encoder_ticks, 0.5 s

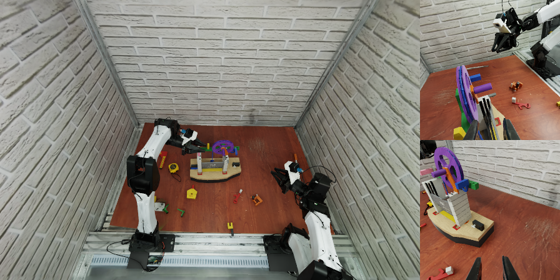R joints -22 44 24 -4 -60 -22, 266 -257 209, 75 62 -22, 64 -77 0, 22. L joints -9 119 110 -92 80 109, 352 82 272, -18 -97 -17, -97 21 -14, 25. Camera -107 56 915, 62 -1 -79, 1 -100 2
1795,2551,2317,1999,1369,1798,22,1950,3403,3304,1006,2958,3288,25

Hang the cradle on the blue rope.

1795,2551,2317,1999,1369,1798,22,1767,3384,3427,1031,2633,3362,25
